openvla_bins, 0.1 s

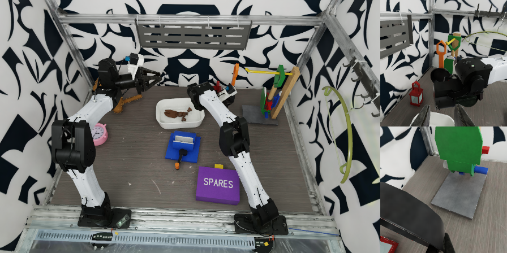R 188 -112 1025, 82 -8 56, 34 86 -39, 5. L -127 -196 846, 97 -19 15, 24 79 -57, 28. Camera 925, 0 -57 -82

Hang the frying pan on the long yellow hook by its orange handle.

128 128 128 128 128 128 0 128 128 128 128 128 128 79
